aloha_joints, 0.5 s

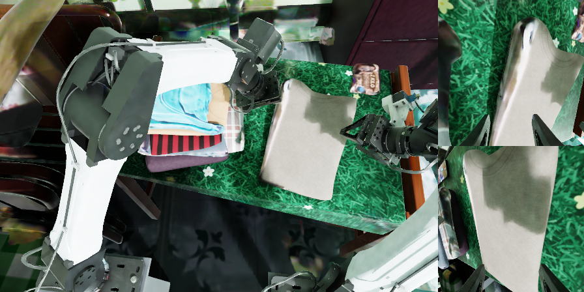R joints -32 112 59 -30 -42 -10, 348 -305 103, 43 51 -74, -17 -76 -63, 61. L joints -34 131 97 -28 9 -43, 435 -104 115, 30 -39 -87, 4 -91 42, 48. Camera -17 -60 686, 48 10 -87, 11 -99 -5
[-0.594, 2.282, 1.686, -0.489, 0.154, -0.749, 0.51, -0.563, 1.955, 1.032, -0.526, -0.725, -0.179, 0.65]

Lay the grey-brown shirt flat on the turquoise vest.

[-0.605, 2.306, 1.691, -0.442, 0.105, -0.752, 0.51, -0.569, 1.957, 1.045, -0.539, -0.729, -0.192, 0.66]
